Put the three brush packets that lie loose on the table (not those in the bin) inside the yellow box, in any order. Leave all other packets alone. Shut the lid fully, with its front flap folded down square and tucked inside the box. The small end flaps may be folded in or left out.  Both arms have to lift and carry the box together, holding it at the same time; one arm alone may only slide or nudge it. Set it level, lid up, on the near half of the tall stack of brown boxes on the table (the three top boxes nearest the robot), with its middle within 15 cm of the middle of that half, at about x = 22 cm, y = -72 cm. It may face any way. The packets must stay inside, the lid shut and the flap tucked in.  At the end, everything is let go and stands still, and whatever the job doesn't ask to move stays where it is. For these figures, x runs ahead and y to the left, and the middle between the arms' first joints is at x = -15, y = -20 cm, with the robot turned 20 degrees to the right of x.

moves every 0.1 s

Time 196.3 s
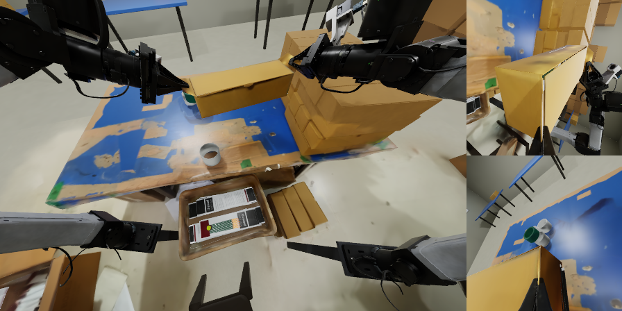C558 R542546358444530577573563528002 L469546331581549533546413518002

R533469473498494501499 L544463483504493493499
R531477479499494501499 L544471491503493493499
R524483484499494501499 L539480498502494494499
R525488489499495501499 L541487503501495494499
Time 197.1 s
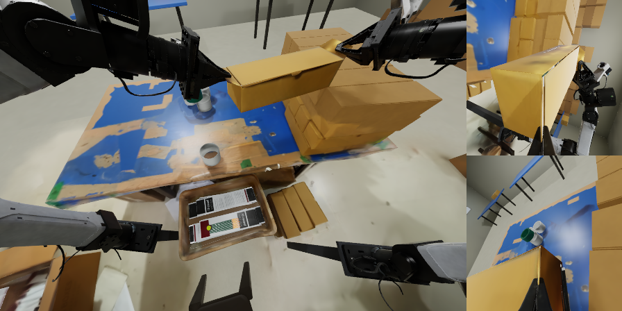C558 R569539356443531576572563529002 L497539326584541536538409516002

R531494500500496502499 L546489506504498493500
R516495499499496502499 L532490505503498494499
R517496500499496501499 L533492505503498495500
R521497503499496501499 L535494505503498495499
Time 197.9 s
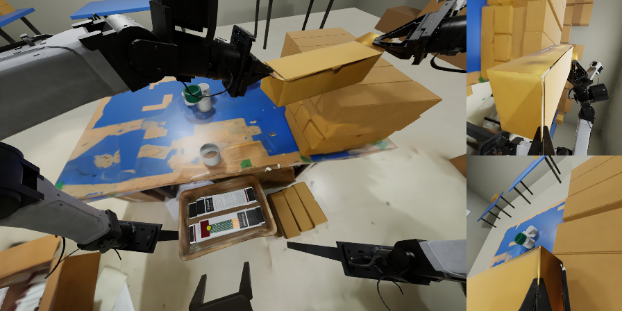C558 R593538358443530577572563528002 L520539330587533536531406512002

R520502504498496501499 L534498503501498496499
R523503505499497501499 L535499502501498496499
R527503506499497501499 L538499503502498495499
R528505505498497502499 L541503503501498496499
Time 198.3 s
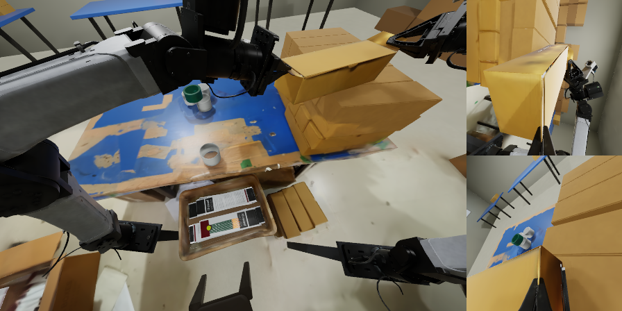C558 R603538360443530577572563529002 L530539331588529537527404510002

R528505506498497502499 L541506503500499496499
R528505506498497501499 L540505503501499496500
R525506506499497501499 L536506502501499496499
R522508506499497501499 L532507501500499497499
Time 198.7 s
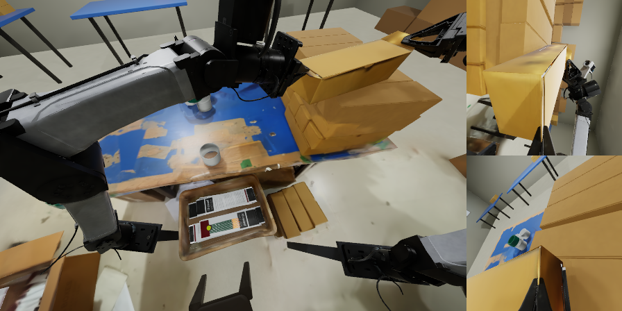C558 R614540362444529577572563529002 L542542334589525537524403509002

R517511505 L526508499
R514513506500498501499 L522510499500499498500
R509515505 L517517498499499500500
R507517505 L515523497
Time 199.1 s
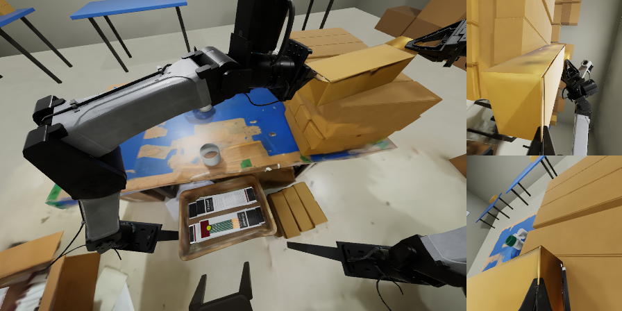C558 R620543363444530577572563528002 L547544334590524537522403508002

R504519506 L512523497
R503518506499498501499 L511523497498499502499
R502515505 L509521497498499503514
R501517505498499502499 L508520497497499503505
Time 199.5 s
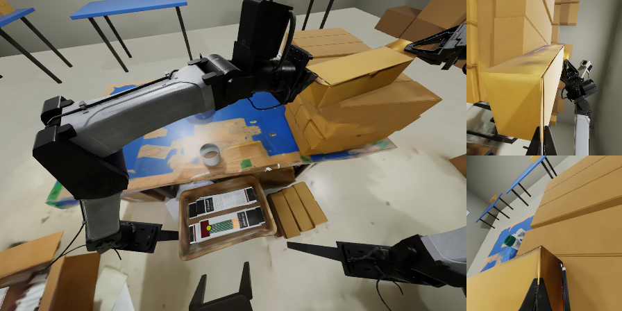C558 R621544363443529577572563530002 L548546335590522538521403507007

R501517505498499502514 L508520496497499503505
R501517505497499502507 L508521495496500503500
R500510502497500501513 L505514494497500503516
R498499500499500500508 L503506492497500502513
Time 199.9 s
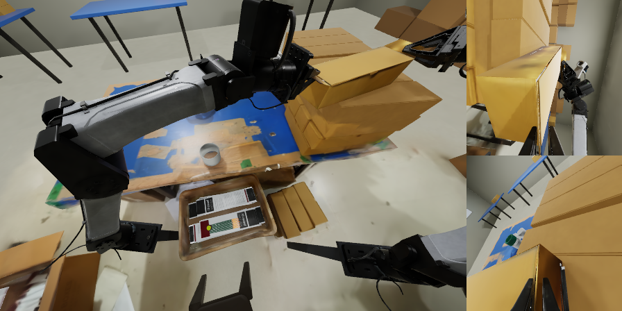C558 R621545363442528577571563530014 L549545335590521539520402506017

R499499500499500500522 L502507492497500503523
R499500500499500500517 L503508492496500503517
R499499500499500500508 L503508492496500503509
L503508492497500503500
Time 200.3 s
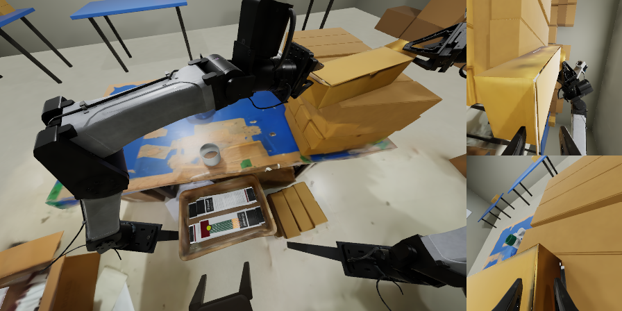C558 R621546363442528577571564530034 L549545335590521539520402506036

L503510492496500503500
R499499501 L503511492496500503500
R499498501500500500512 L502510493496500503511
R499498501500500500512 L501509495497500503511
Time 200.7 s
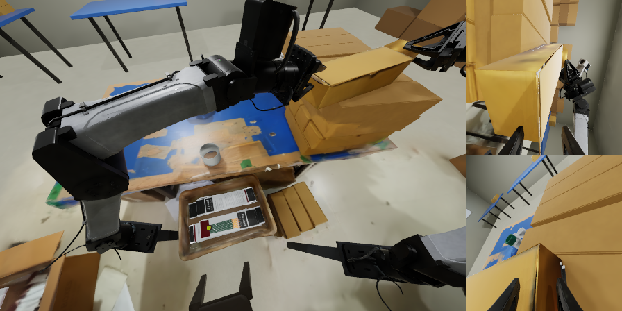C558 R621545363442529577571564530042 L549546333590522538521403507043

R501503500499499500511 L497506498498500501510
R503507498497499501505 L494503499
R508504492497498501500 L487500498
R512502486497498502500 L479491495
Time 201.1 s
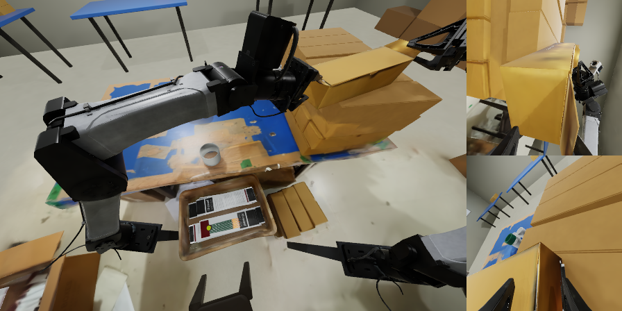C558 R622544361443530576572563529050 L548552332588528537526404511050

R517499481497498503500 L470477492502500496500
R517497480497497503500 L468469490503501494500
R512497483498497503500 L471471493503500494500
R507496486499496503500 L477477496503500495500
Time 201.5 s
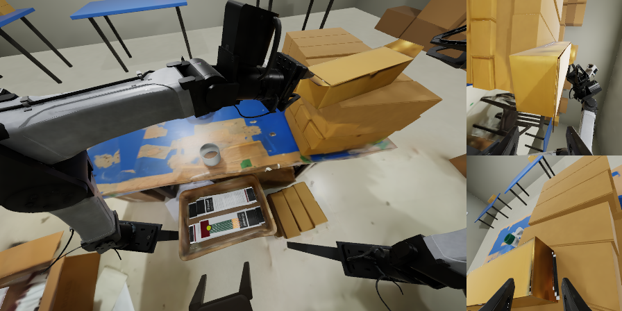C558 R630541356444530577573563528050 L540547329589527538525404510050

R503500489498496503500 L483485497502500496500
R503498491499497503500 L486490497502501497500
R503498493500498502500 L488490498
R503499494500498503500 L488487498502501497500
